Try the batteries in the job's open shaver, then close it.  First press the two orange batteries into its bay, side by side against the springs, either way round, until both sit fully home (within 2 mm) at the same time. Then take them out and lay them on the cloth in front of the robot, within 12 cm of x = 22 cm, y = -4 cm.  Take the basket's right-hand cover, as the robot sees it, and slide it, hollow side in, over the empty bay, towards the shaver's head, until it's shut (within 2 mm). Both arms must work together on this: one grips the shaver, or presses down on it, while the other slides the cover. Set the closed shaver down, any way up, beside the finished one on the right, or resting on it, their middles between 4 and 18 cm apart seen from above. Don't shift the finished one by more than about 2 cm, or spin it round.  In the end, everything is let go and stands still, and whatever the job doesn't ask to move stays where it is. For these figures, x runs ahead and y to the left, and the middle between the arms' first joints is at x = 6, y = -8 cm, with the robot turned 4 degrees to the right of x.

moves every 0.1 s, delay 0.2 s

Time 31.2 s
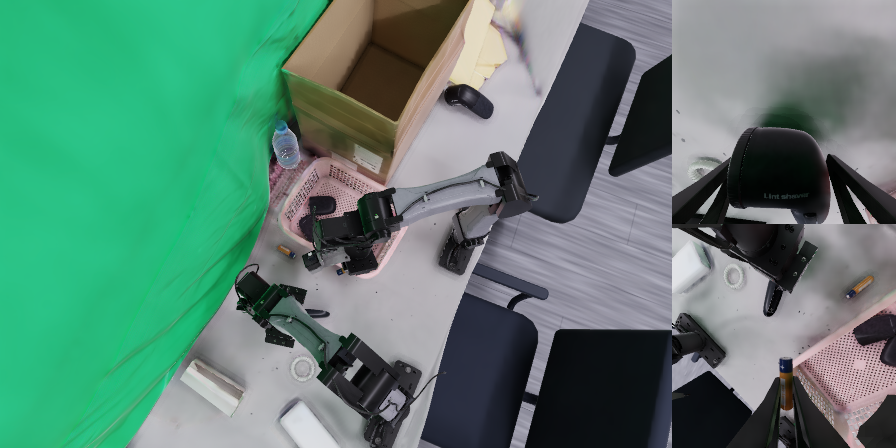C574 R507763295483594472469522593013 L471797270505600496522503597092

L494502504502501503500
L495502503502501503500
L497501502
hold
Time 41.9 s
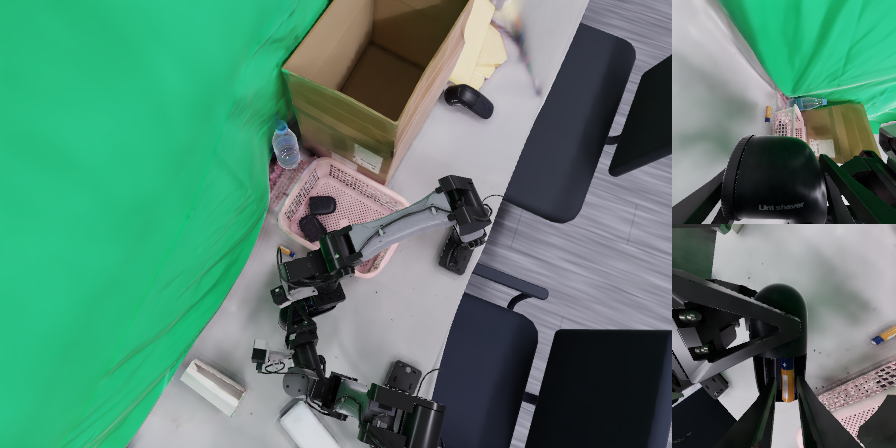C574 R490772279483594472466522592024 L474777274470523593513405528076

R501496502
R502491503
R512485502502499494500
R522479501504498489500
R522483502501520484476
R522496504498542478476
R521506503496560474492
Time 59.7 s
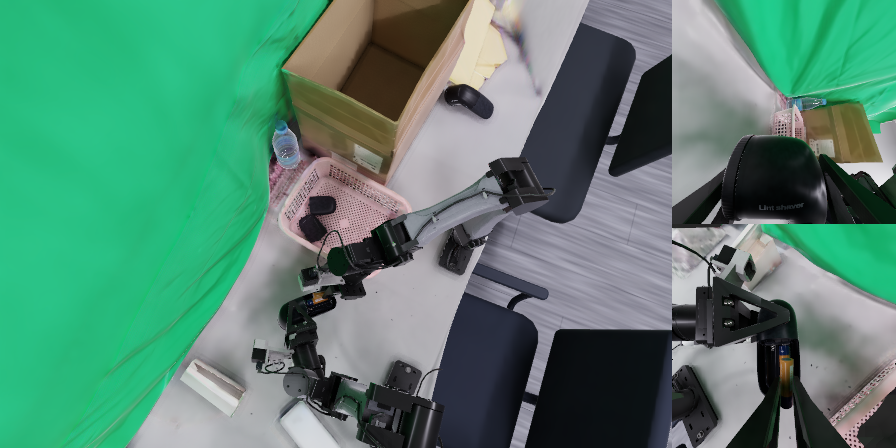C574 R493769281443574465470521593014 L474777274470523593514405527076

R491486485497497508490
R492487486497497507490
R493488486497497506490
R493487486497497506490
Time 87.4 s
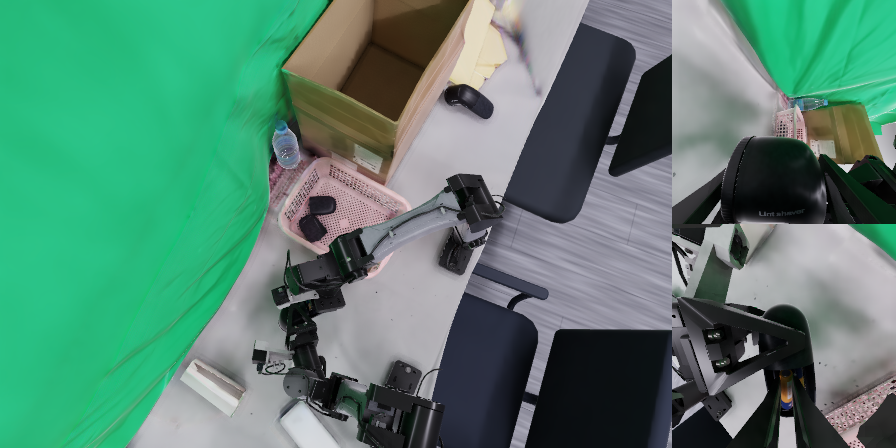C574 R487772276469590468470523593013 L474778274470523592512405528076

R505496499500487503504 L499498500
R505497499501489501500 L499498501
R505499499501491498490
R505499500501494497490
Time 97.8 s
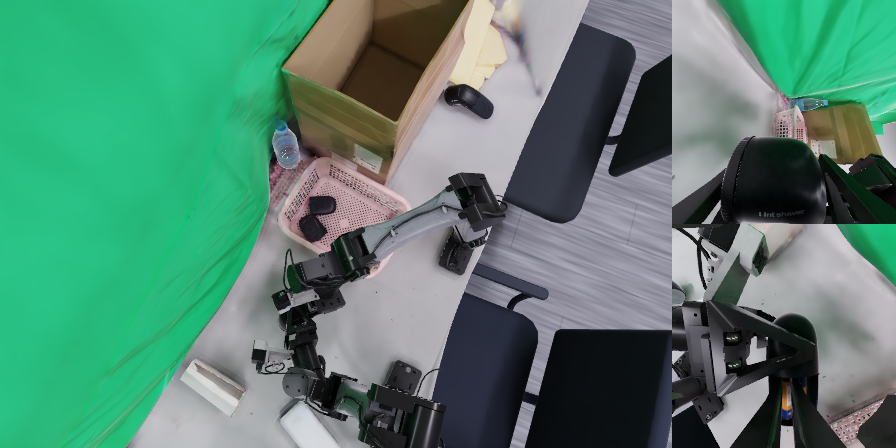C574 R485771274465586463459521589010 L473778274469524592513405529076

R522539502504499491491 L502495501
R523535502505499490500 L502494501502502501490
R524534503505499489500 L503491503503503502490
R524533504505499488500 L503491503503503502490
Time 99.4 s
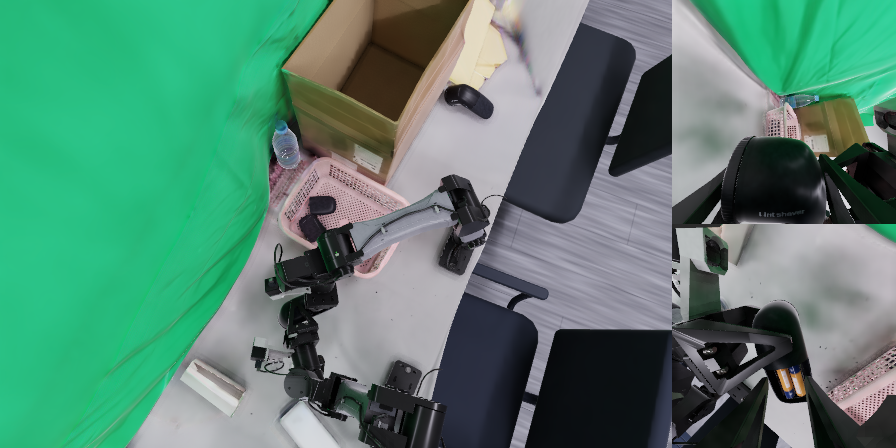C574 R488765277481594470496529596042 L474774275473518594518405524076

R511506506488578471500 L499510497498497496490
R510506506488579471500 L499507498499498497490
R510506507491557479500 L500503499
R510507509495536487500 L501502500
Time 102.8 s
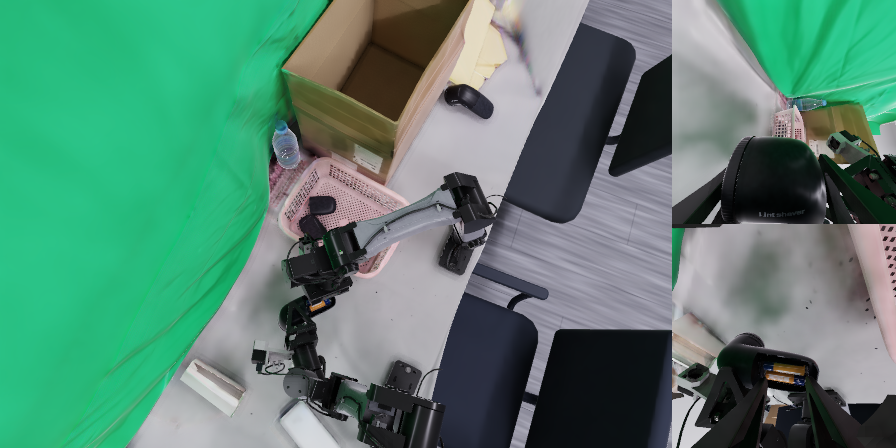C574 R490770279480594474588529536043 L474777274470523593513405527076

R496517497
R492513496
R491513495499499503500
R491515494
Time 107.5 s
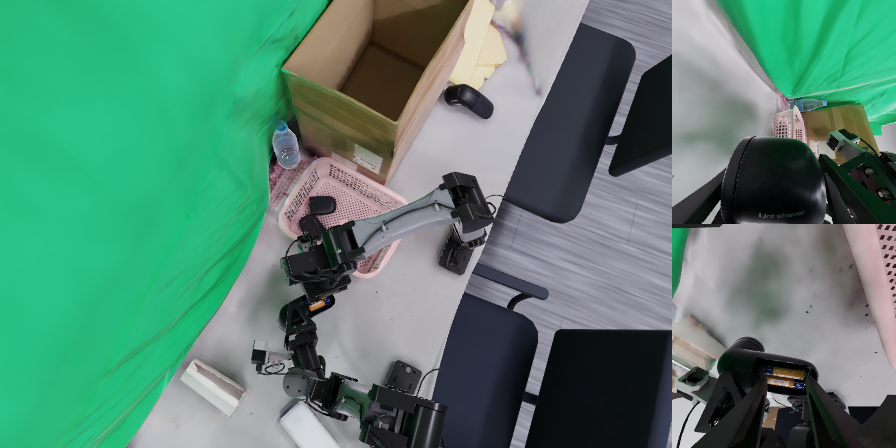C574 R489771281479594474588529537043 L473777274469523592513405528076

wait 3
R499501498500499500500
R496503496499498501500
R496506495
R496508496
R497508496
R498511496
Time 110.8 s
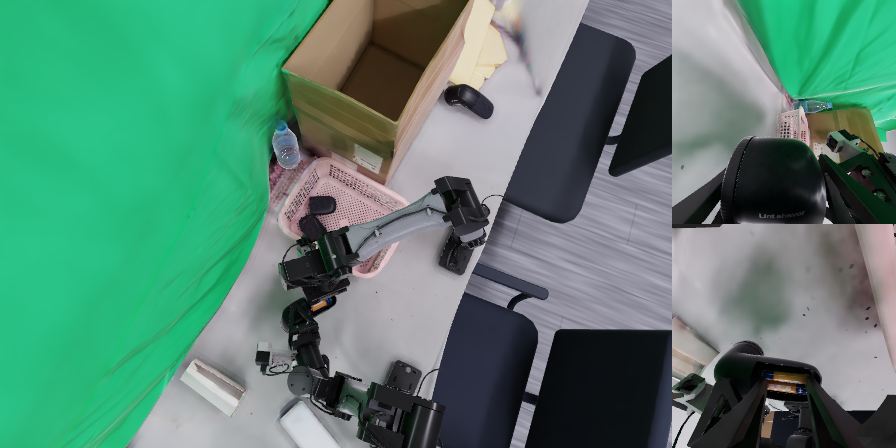C574 R489775280483596476588526539044 L474780273466526591509405531076

R480506484495499506500 L509492507502504503490
R480506484495499506500 L509492507502504503490
R480506485495499506500 L509492507502504503490
R480506485495500506500 L509492507502504503490
R481506485495500506500 L508492507502504503490
R481506486495500507500 L507492506502504503490
R478505484495500507500 L510492508502504503490
R475505482495500508500 L513492509502504503490
R475504482494500508500 L513493509502504502490
R475504482494500508500 L513493508502504502490
R474503481495499506500 L512492508502505503490
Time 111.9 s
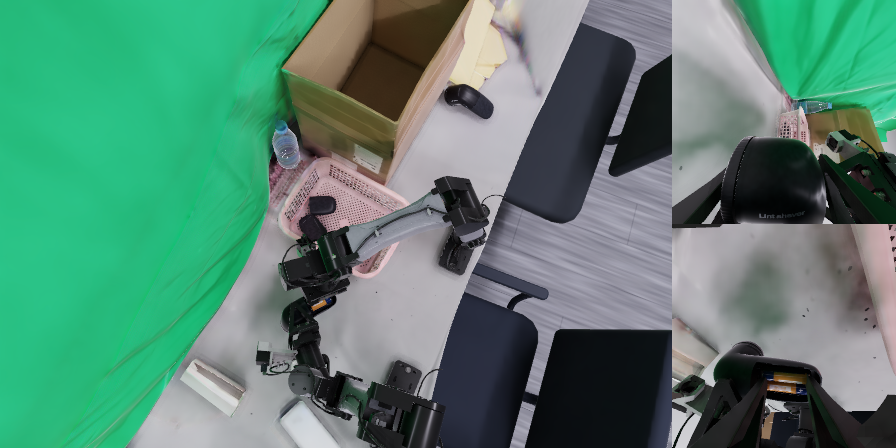C574 R489775281483596477589525539044 L475780274466526590510405531076

R473502481496499503500 L511491508502505503490
R473501481498498501500 L511491508502505503490
R474501481498498500500 L511491508502505503490
R475500481498498500500 L512492508502506503490
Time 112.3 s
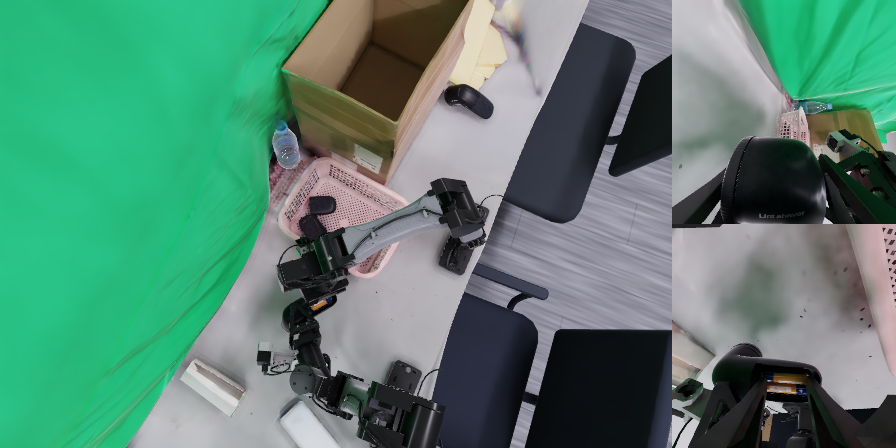C574 R489775281487597479590520540044 L475780274465526590509405531076

R476500482498498500500 L512493508501506504490
R476501482498498500500 L512493508500506505490
R477502482498498500500 L512493508500507507490
R477503482499498499500 L512494508499507508490
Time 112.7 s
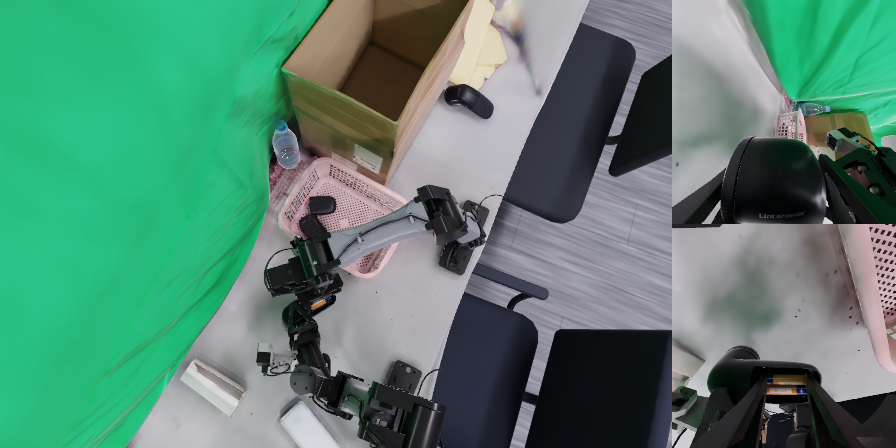C574 R489774281497599484590510542044 L474780274465525590504404529076

R478504482499498499500 L513495508498507509490
R478505482498498499500 L513495508498508510490
R478506482498498500500 L513495508498508510490
R478507482496499503500 L513496508498508509490
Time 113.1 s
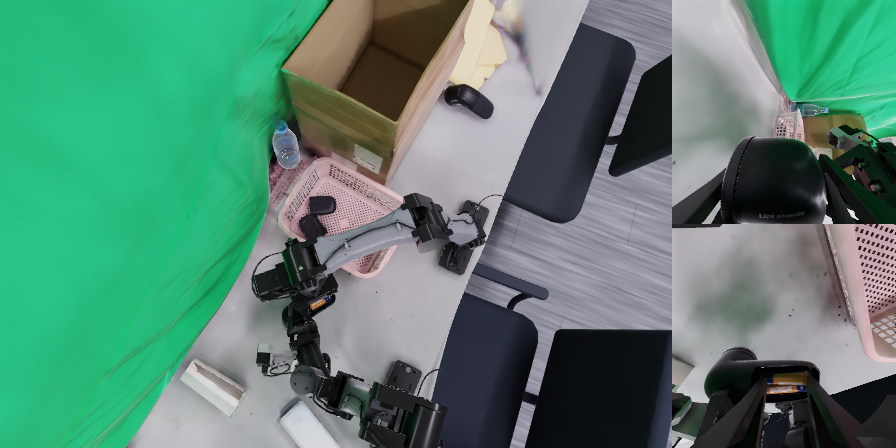C574 R488773281507599489590498543044 L474779274464525590502404527076

R478508481495499506500 L513496508498508509490
R479508482494500508500 L512497508498508509490
R479508482494500508500 L511496507498507509490
R481507483494500508500 L508496505498507509490
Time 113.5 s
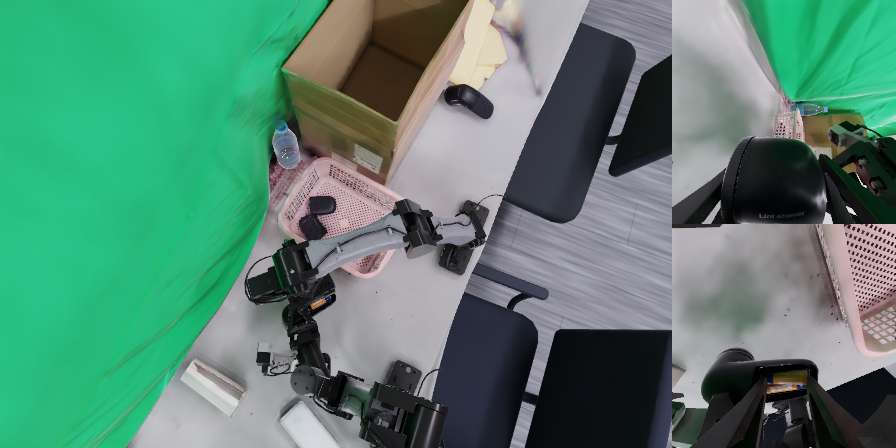C574 R488772281512599492589492544044 L475779274465525590503404527076

R484505485494500508500 L506496504498507509490
R487504487494500508500 L504496503498507509490
R489502489494500508500 L501495502498507509490
R490501490494500508500 L497495500498505509490
R491500492494500508500 L493496500497504509490
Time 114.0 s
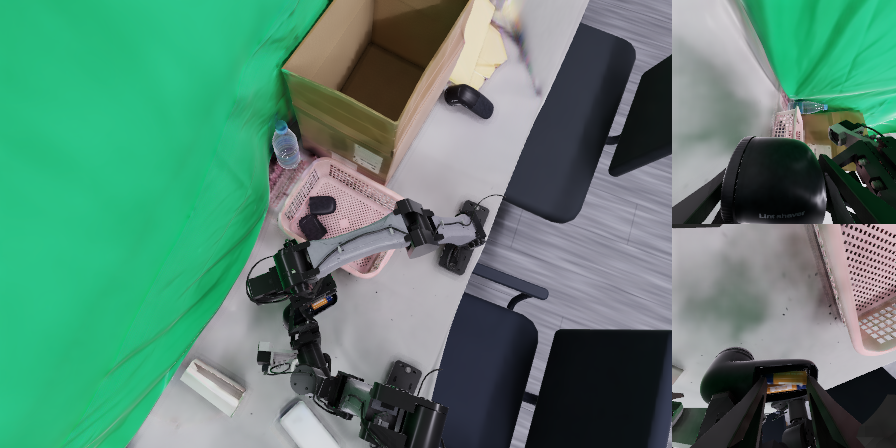C574 R489772281513599492589492544044 L476779274467524591504404527076

R494499495495500508500 L492497500497503508490
R497499498495500507500 L490498499497502507490
R499497500494501509500 L491501498496500506490
R501496502493501511500 L490503498496499506490
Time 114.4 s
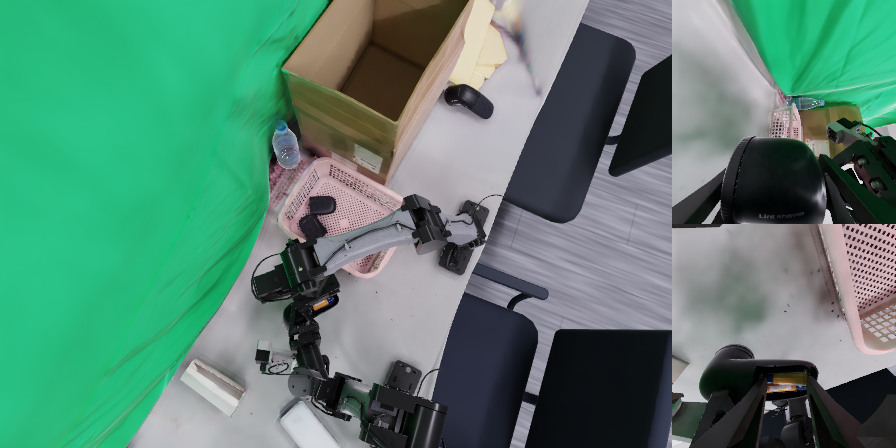C574 R490771280508599489589497545044 L476777274471522593508403525076

R501496500491502513500 L490504497495498505490
R500494498490503515500 L487505497495496505490
R499494495489503516500 L486506496494494505490
R498493493489504516500 L485508495494493505490
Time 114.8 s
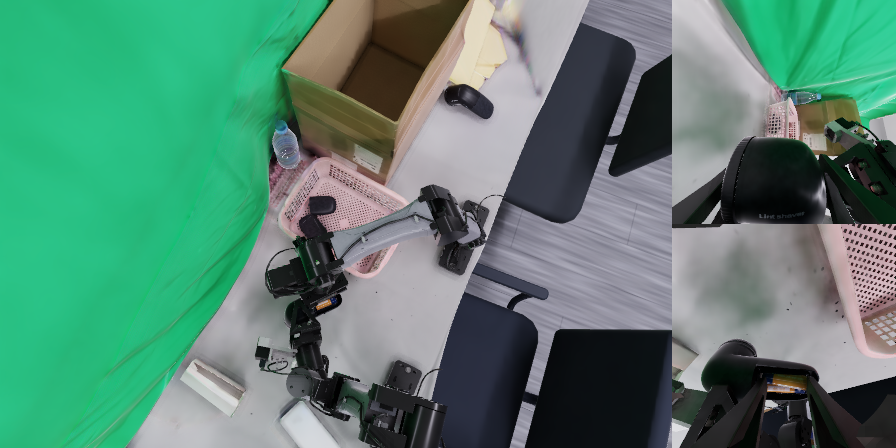C574 R492770281498599484589509545044 L477776275476519595510403522076

R498493493491504511500 L485509494494492504490
R497495492491504508500 L486510494494492502490
R497497492492504507500 L488511494495492499490
R499499492493503505500 L490512494496492498490
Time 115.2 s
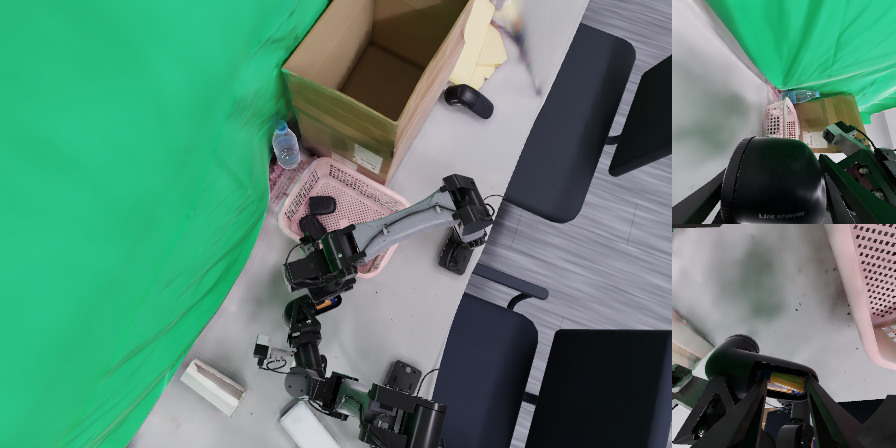C574 R493770281485597479587523543044 L477774276477519595516404523076

R499499492493503503500 L492509495497493498490
R500497492494502502500 L494507496498495498490
R501495493494502501500 L497505497499497498490
R503494494495502500500 L499504498499498498490
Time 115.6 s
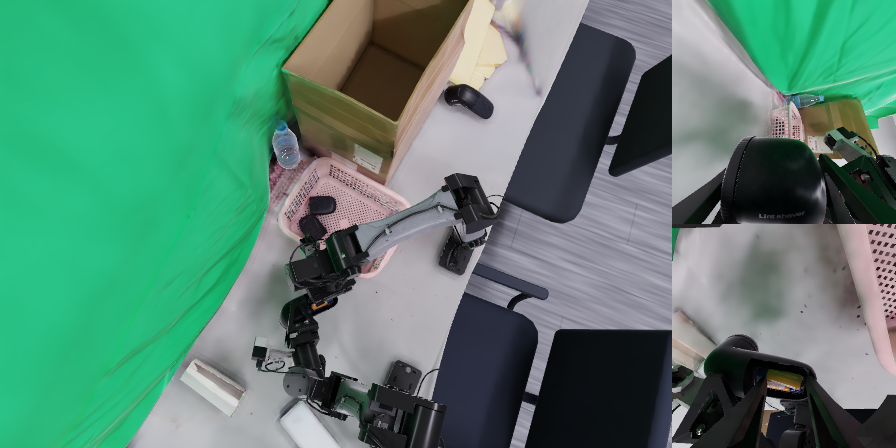C574 R492772280480595478586528542044 L474776275472521594516405526076

R504494494495502500500 L500504499
R504494494495502500500 L501504499
R504493495495502500500 L502503500
R504493495496501500500 L503502500
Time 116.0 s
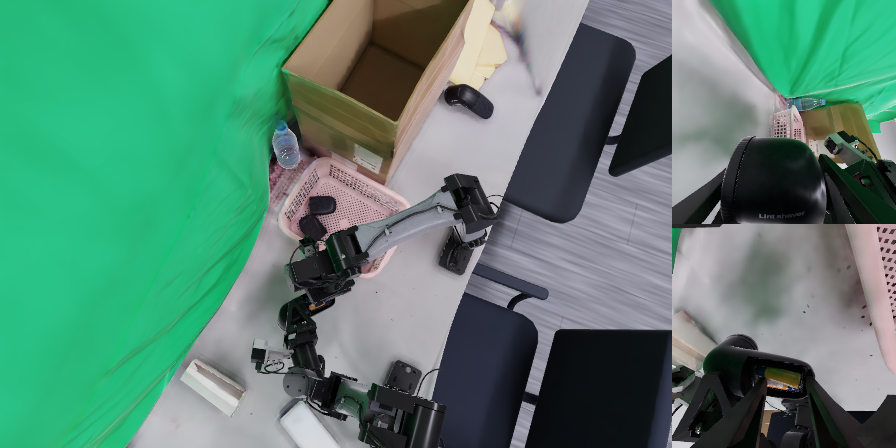C574 R491772280479595477586529541044 L473776274470522593514405527076

R504492496497501500500 L502501500
R502492498 L502501500
R501493500 L502501500
R500496501 L502501500
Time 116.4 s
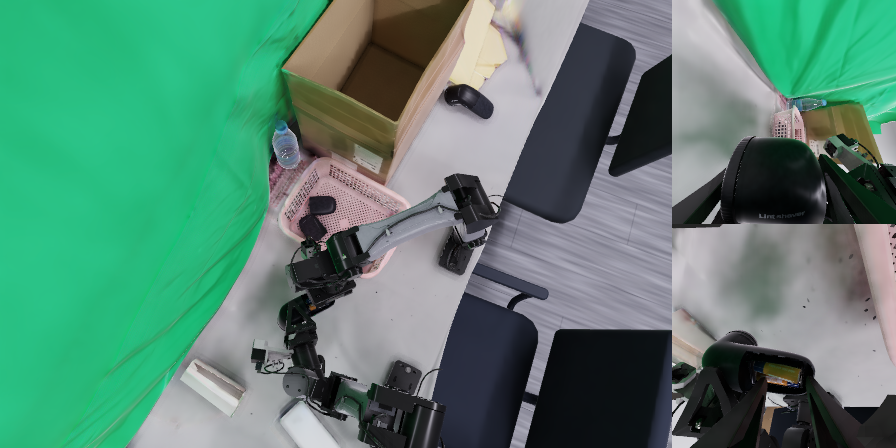C574 R492772278480594474587529539044 L473777274470523593514405528076

R500499502 L502501500
L502501500
L502501500
L502501500
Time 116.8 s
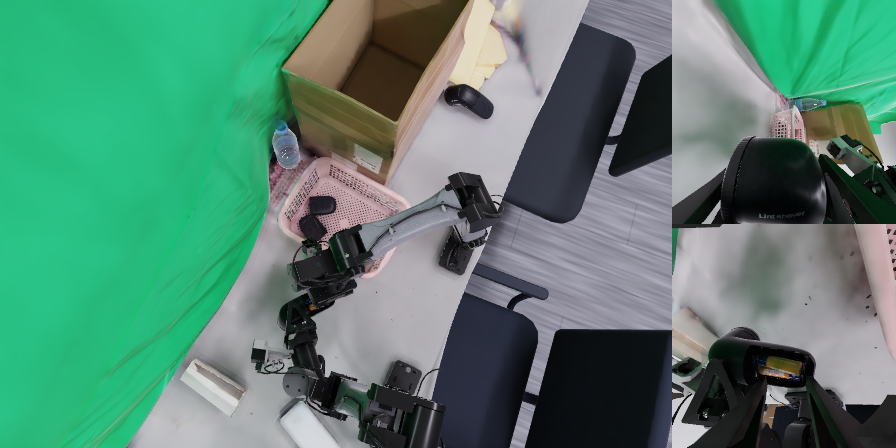C574 R492770278479594473587531539044 L473777274470523593513405528076

L502501500
L502501500
L502501500
hold
L502501500
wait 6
R498501499
R496502498500499501500
R496502498
R496502498
R496502498
R497502499
R497502499
R497502499
R497502499
R497502499
R497502499
R498502499
R498501499
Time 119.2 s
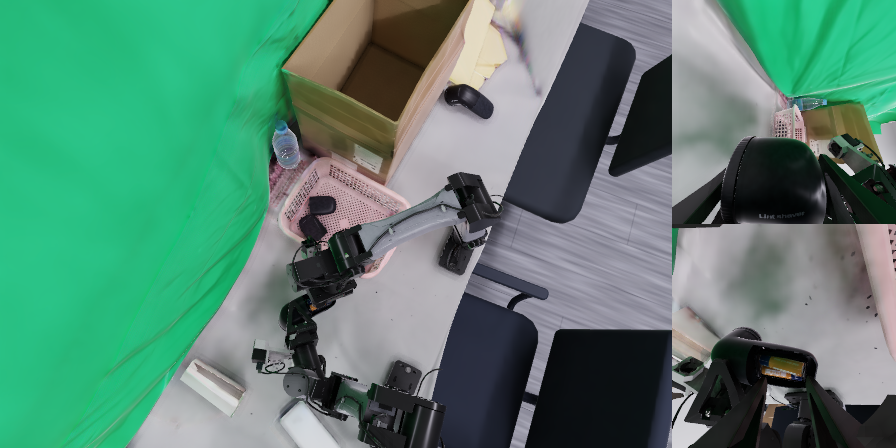C574 R492771278479594473587530539044 L474777274470523593513405528076

hold
hold
hold
hold
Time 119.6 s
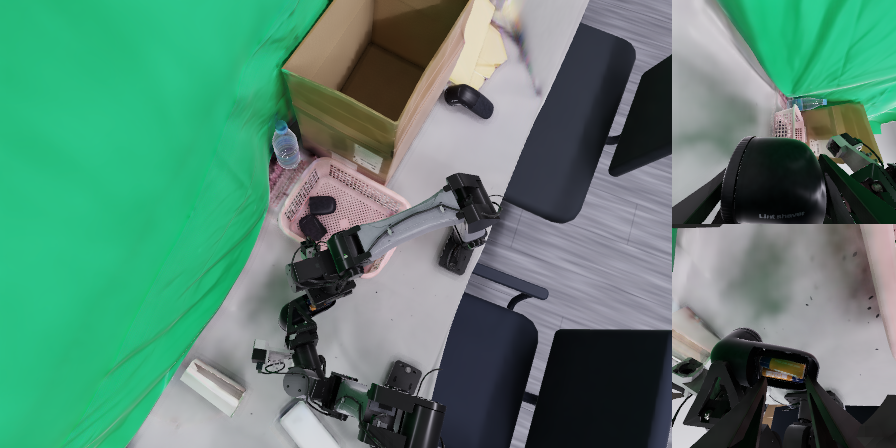C574 R492771278479594473587531539044 L474777274470523593513405528076

hold
R500504499
R499507498
R498512497
R497516496
R497516495
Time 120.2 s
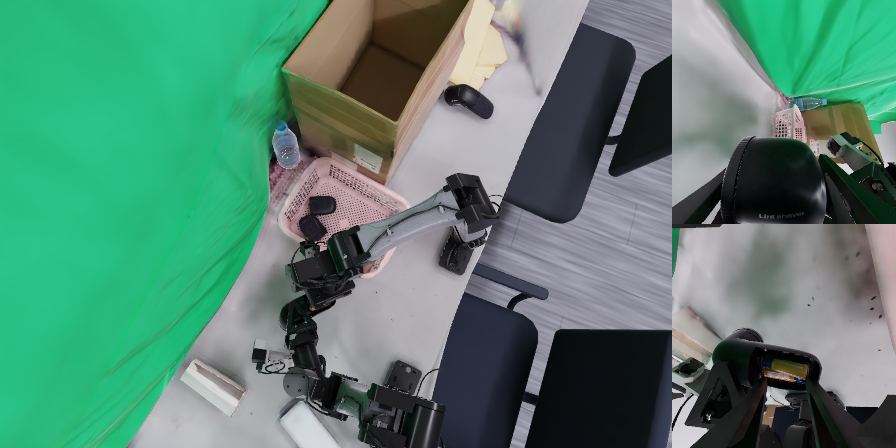C574 R491771278478594473587531539044 L474777274470523593514405528076

R495515494 L503499502
R494514494499501501500 L506499504
R494513494 L506498505
R492511493 L508496507502502499490
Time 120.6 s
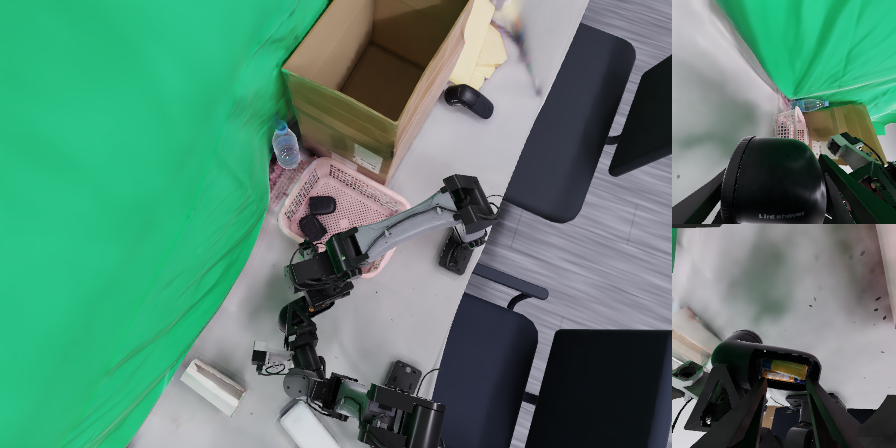C574 R490772277479594473587531539044 L473778273468524592514406530076

R489509492499501503500 L510495508503503499490
R489508491498501503500 L510494509503503499490
R486506489498501504500 L512492510504504500490
R484504488497501505500 L513490512504505500490
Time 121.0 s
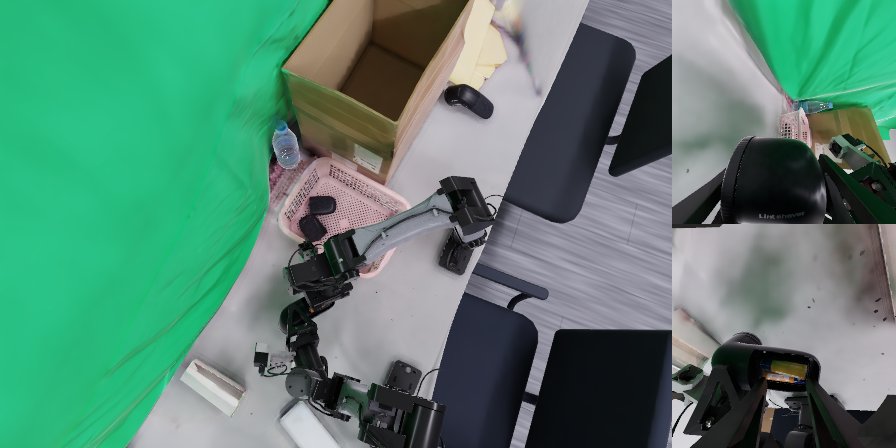C574 R490774277480594474587529540044 L473780272465526590512406532076

R483502487496501506500 L514488512505506501490
R483500487496501506500 L513486512505507501490
R483498487496501507500 L512484512506508501490
R482498487496501507500 L512484512506508501490
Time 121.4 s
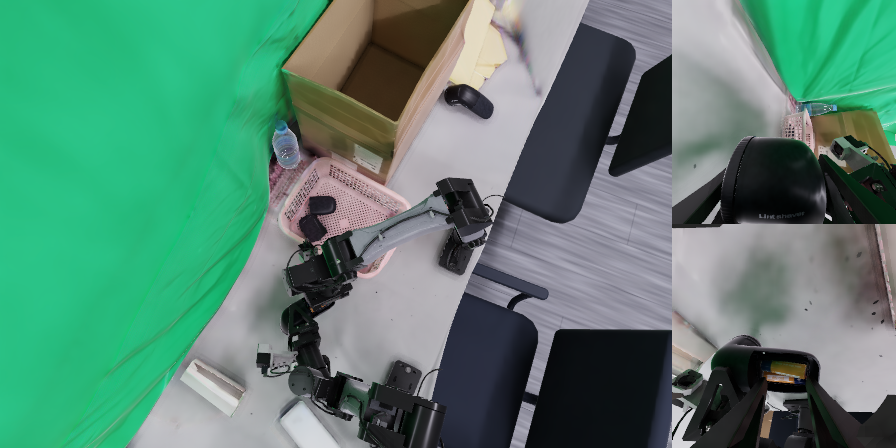C574 R491776278482595475588527540044 L474782272463528588510407534076

R483498487496501507500 L512484512506508501490
R483498486496501507500 L512484512506508501490
R483498486496501507500 L513484512506508501490
R483498486496501507500 L513484512506508501490
R483498486495501507500 L513484512506508501490
R484498486495501507500 L512484512506508501490
R485499487495501507500 L511484512506508501490
R483499486496500506500 L513484512506508501490
R480498485497500505500 L514484513506509501490
R481498485498500502500 L514484513506508501490
R481497486500500500500 L514485513506509501490
R483496486500499499500 L515484514506509501490
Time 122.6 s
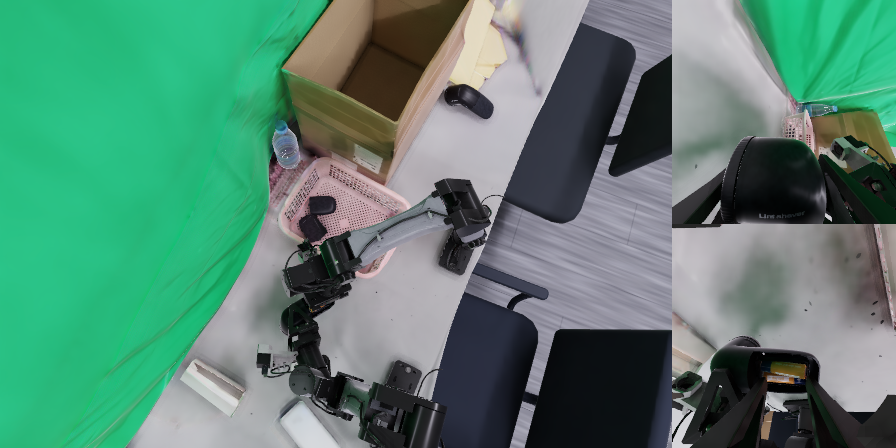C574 R490776278483596476588525540044 L474782272462529588510407535076

R484495486500499498500 L516485514506510501490
R485495486500498498500 L516485514506510501490
R485494486501498498500 L516486513506510501490
R486495487501498498500 L516487513505510501490
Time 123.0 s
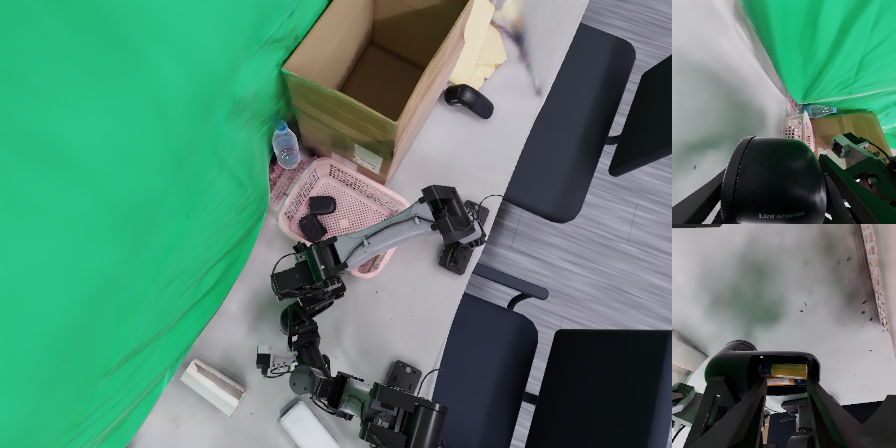C574 R489776278492598481590515541044 L473781272461528588509406534076

R487495488501497498500 L516488513505510502490
R487496488501497498500 L516488512505511502490
R487497488501497498500 L517489512504511502490
R488498488500497500500 L517490512504511502490
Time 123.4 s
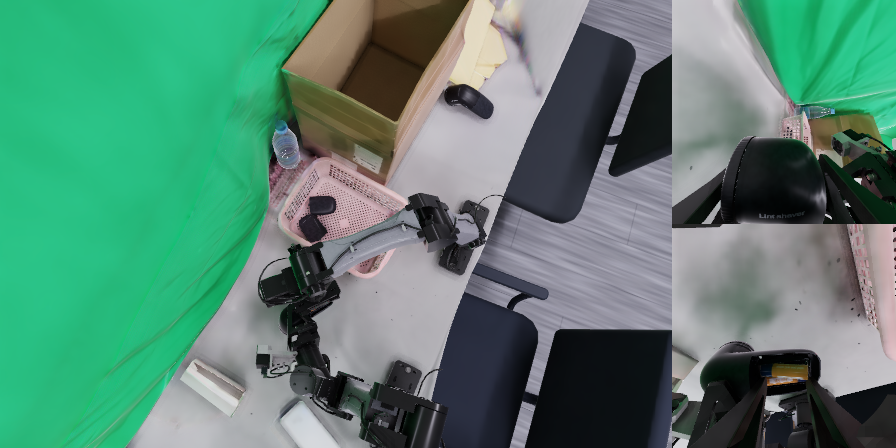C574 R489775277503599486590504542044 L473781272461527588508406533076

R488499488499497502500 L517490512504511502490
R488500488498498505500 L517490512504511502490
R488501488497498505500 L517491512504511501490
R490500490497499506500 L516491511504511501490
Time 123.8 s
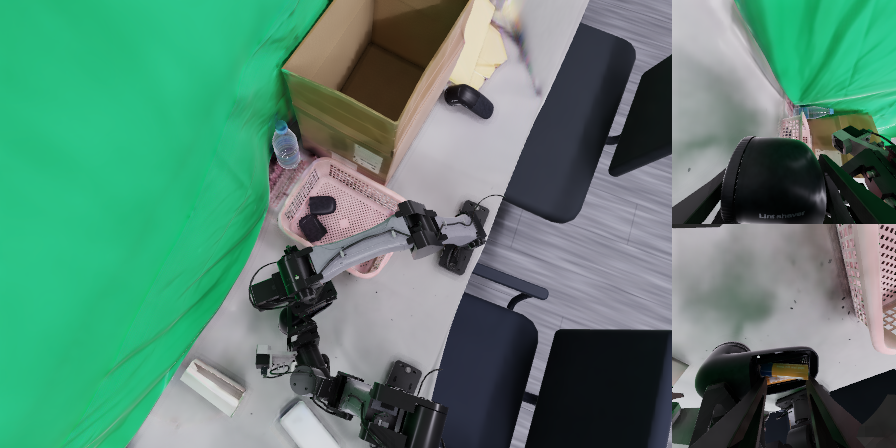C574 R489774277510599489590496544044 L473780272461527588509406532076

R492498491497498506500 L514491510504511501490
R495497494497499506500 L511491509503511501490
R498495496497499506500 L509490508503511501490
R500494498497499506500 L506490506504511501490
R500491499496499507500 L501487505504509503490
R502489501496500507500 L498486504503508504490
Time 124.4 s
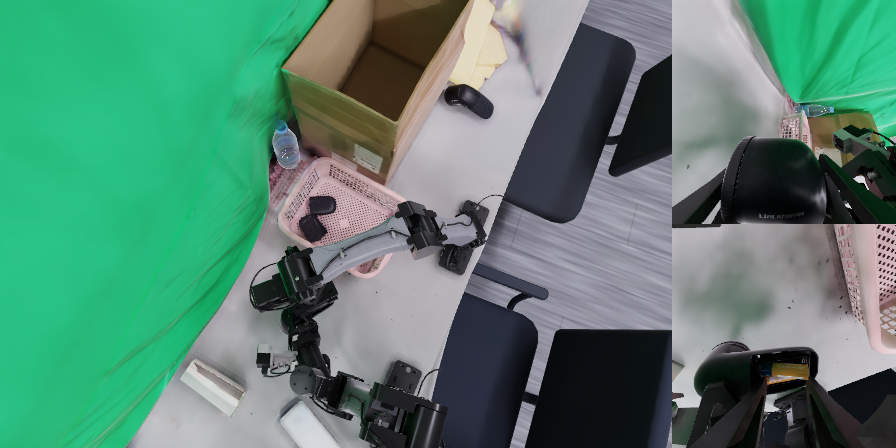C574 R490774277511599489589495544044 L474781273463527589508406532076

R505489504497500506500 L497489504502507504490
R507488506495501508500 L497491503502505503490
R509487508494502510500 L496493502502504502490
R508487507495502509500 L495494502501503502490
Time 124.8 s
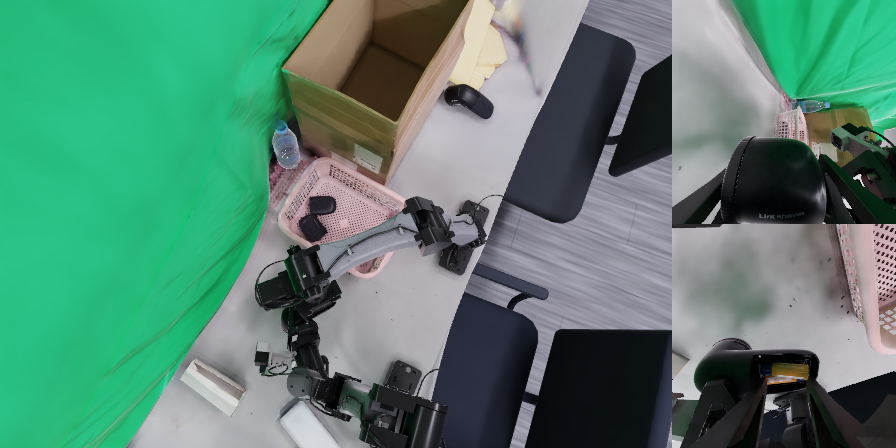C574 R490773277506599487589500545044 L474779273467525591510405529076

R506485507496502507500 L494495501
R505484508497502505500 L492496500
R507485509497502503500 L492498499
R507486509498479506500 L493499499
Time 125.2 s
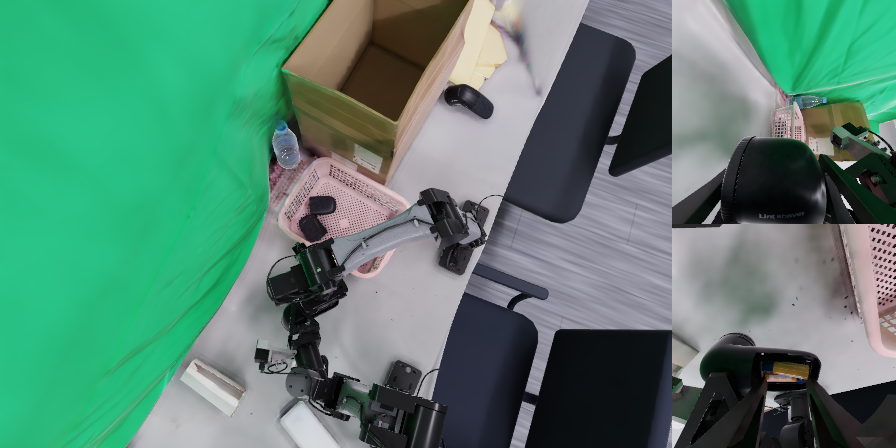C574 R492771277498599484589509545044 L475778274471523593512405527076

R507487509499457509500 L495501499
R509490509501439511500 L496503498
R510491508502430512500 L498503499
R509491509502426514500 L500503500
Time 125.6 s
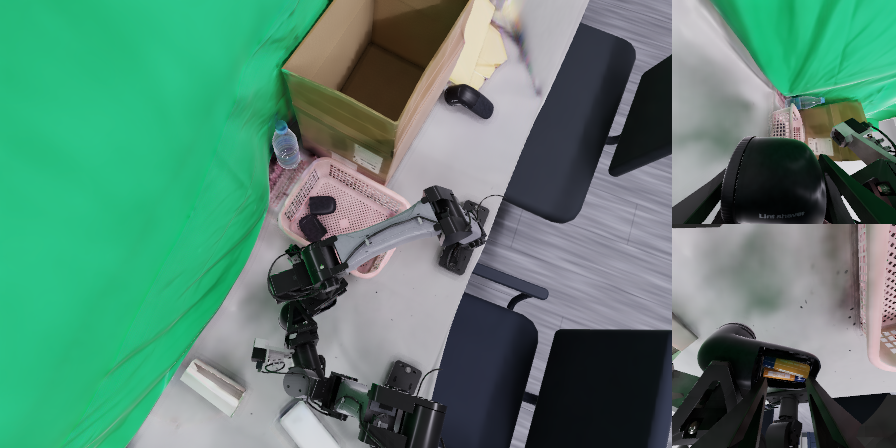C574 R491770278495598482575515564044 L474776274471522593515405527076

R509491509502423514500 L501503500
R508491508502422515500 L502502500
R508491509503421515500 L501501500
R511491512501444514500 L501501500
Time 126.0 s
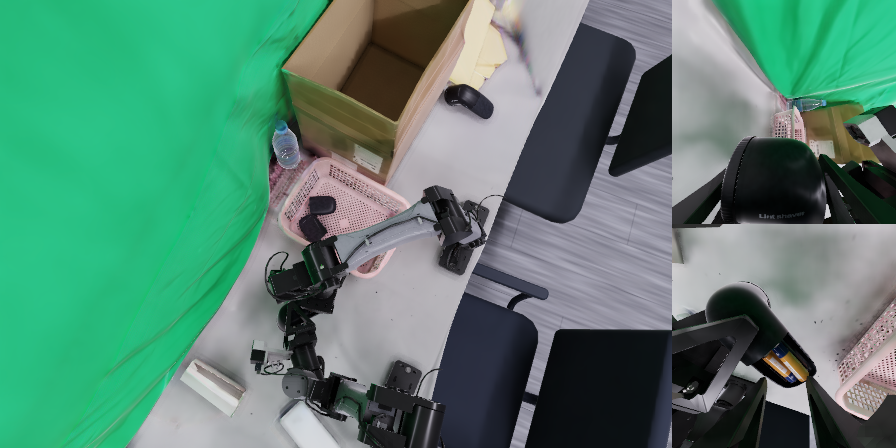C574 R492770278496598481513519597044 L473777274470523593514405528076

R513491515499466513500
R514491517497485513500
R509488514496494510500
R504489509497498507500
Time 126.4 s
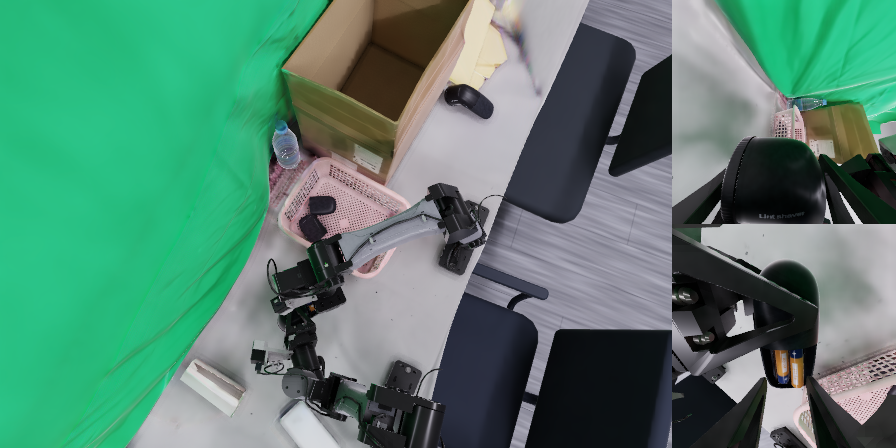C574 R493771280494598480459516590044 L473777274470523593513405528076

R503491506498499504500
R506495506
R509496508
R510496508
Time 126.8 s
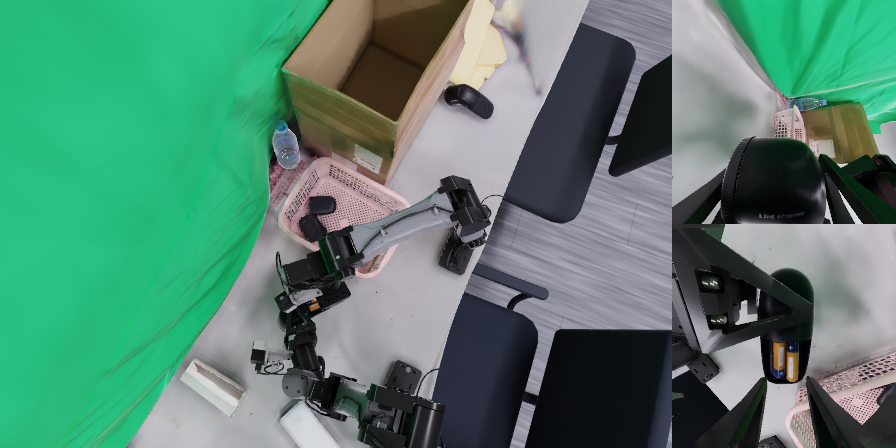C574 R492769281487596477453515587044 L473777274470523593513405528076

R509495507
R506494504
R505497502
R505501501
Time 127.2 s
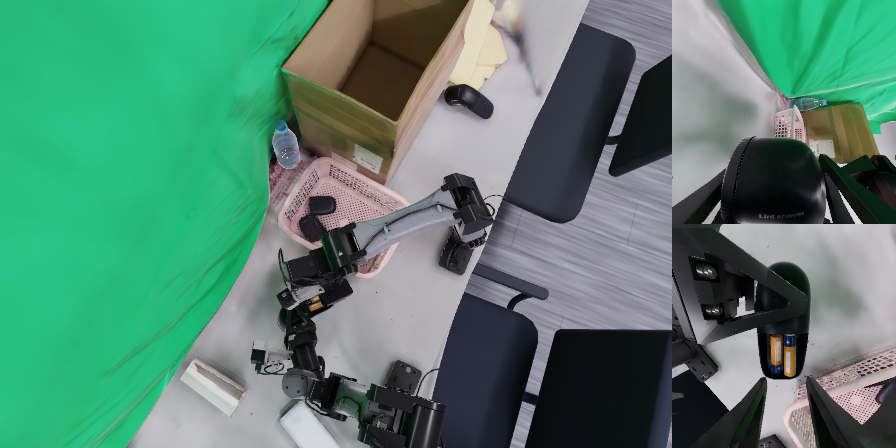C574 R493768282486596477454514588044 L473777274470523593513405528076

R505503500500500497500
R504502500
R503501500
R502501500
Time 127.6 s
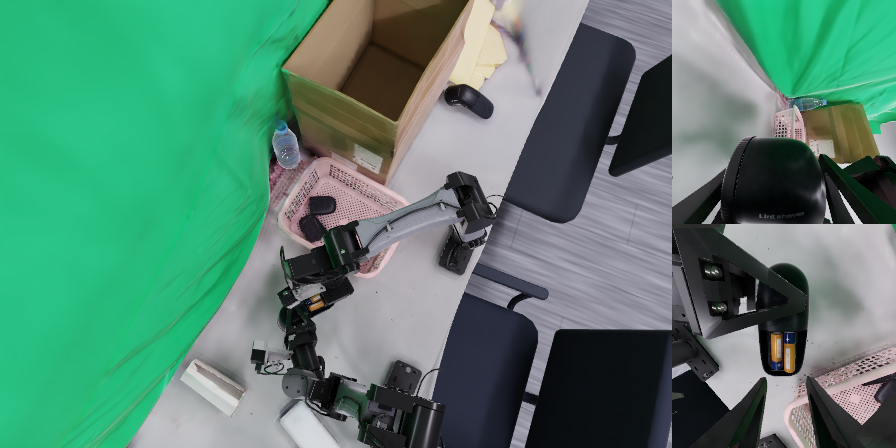C574 R494767282486596476454515588044 L473777274470523593513405528076

hold
hold
hold
hold
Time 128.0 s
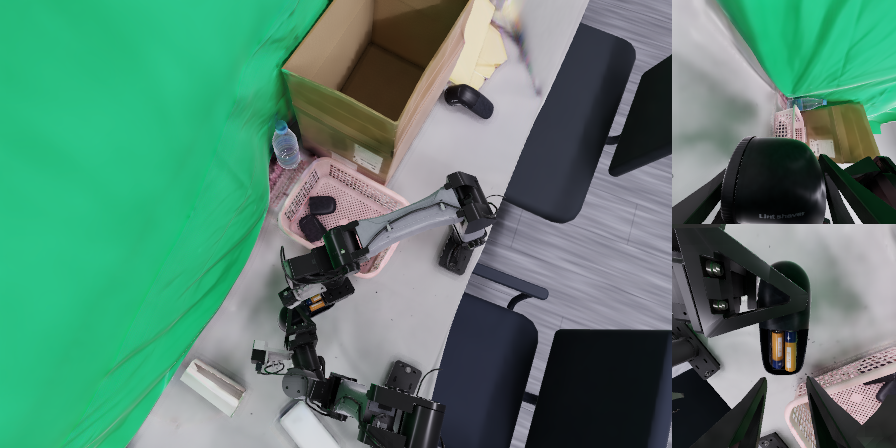C574 R494768282487596476454515587044 L474777274470523593513405528076

hold
R499500500497522495500
R499500500494544490500
R499500500491563485500
R499500500490572483500
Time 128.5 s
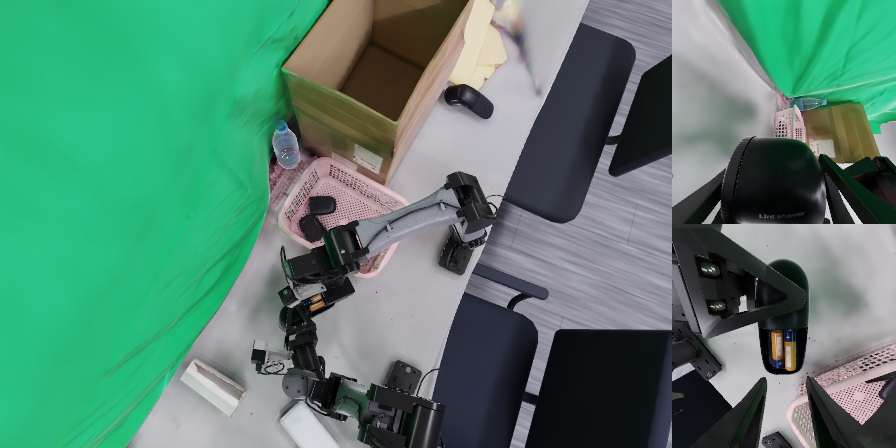C574 R495768282487596476461517591044 L474777274470523593513405528076

R499500500489577482500
R499500499489580481500
R499500500489581481500
R499501500489581481500
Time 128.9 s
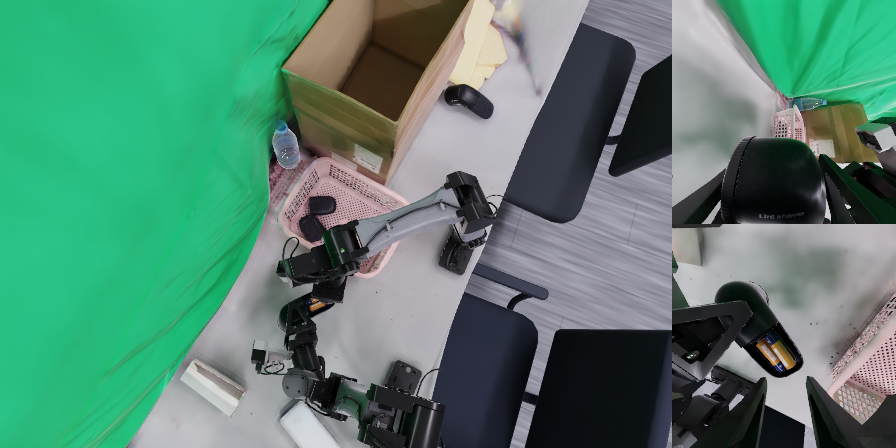C574 R495767282486596476525527593044 L473777274470523593513405528076

R497502498491560487500
R496502496493539494500
R496503494495522500500
R494501492495513505500
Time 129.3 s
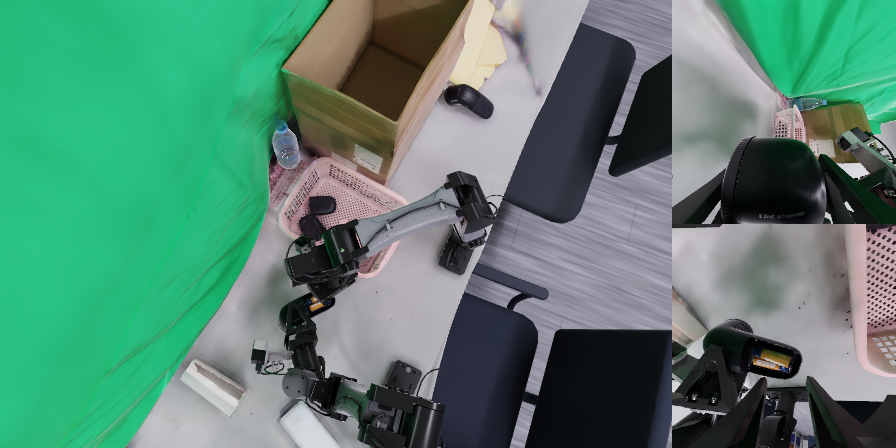C574 R495768281487596476580525554044 L473777274470523593513405528076

R492498491496508507500
R489496490496505508500
R489498490497503507500
R491501490498502506500
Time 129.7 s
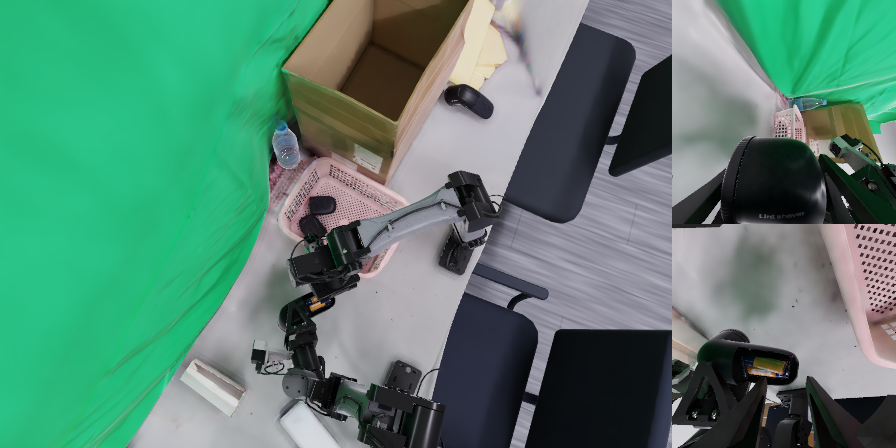C574 R495770281485596475587525542044 L473777274470523593513405528076

R492502491498502505500
R492503490499501504500
R493501491499501504500
R495501491499501503500
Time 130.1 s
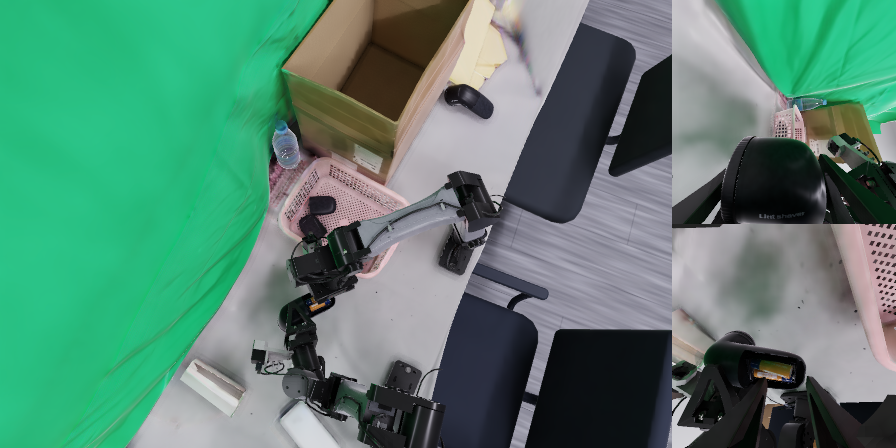C574 R493771280482595474587528540044 L473777274470523593513405528076

R495501492499501503500
R496501493
R497501493
R497501493
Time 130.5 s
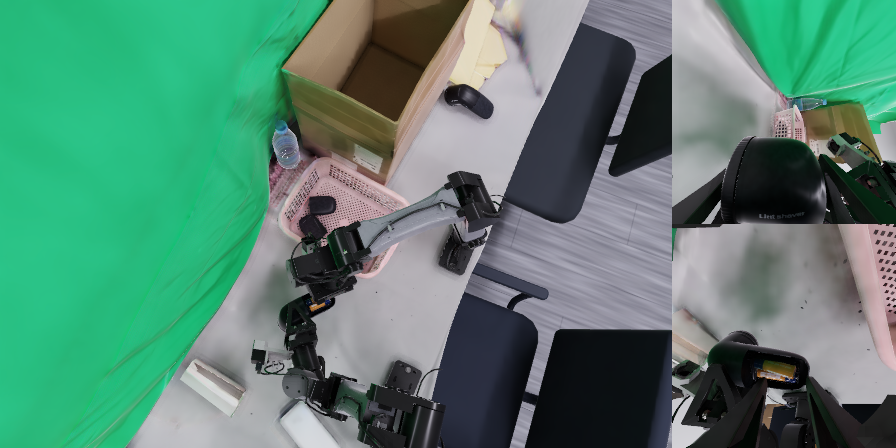C574 R493770280481595474587529540044 L473777274470523593513405528076

R498501494
R497500496
R498500499
hold
